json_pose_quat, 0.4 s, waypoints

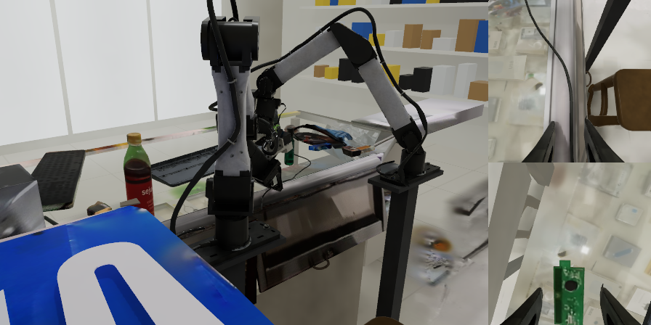R 301 -11 15, -11 27 -96, 94 33 -1, 52. L 165 48 14, -1 -66 -75, -100 0 1, 26. Camera -574 734 425, 74 -59 -33, -62 -78 0
{"right": {"position": [0.301, -0.011, 0.015], "rotation": [0.122, -0.572, -0.807, -0.079], "gripper": 0.052}, "left": {"position": [0.165, 0.048, 0.014], "rotation": [0.252, 0.664, -0.660, 0.246], "gripper": 0.026}}

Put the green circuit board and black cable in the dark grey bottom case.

{"right": {"position": [0.300, -0.013, 0.013], "rotation": [0.121, -0.573, -0.807, -0.075], "gripper": 0.042}, "left": {"position": [0.165, 0.049, 0.014], "rotation": [0.251, 0.665, -0.659, 0.246], "gripper": 0.017}}
